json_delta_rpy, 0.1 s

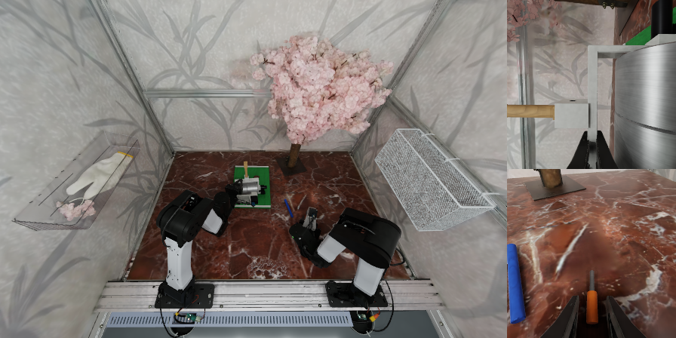R 291 -189 12, 87 -24 -42, -27 -96 0, 25. L 435 120 114, 93 -36 -7, -9 -1 -100, 8. Camera -54 58 797, 64 0 -77, -1 -100 0

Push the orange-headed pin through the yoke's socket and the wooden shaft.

{"right": {"position": {"x": -0.1, "y": 1.0, "z": -0.7}, "rotation": {"roll": 0.0, "pitch": 0.1, "yaw": 0.1}, "grip": 0.00}, "left": {"grip": 0.00}}
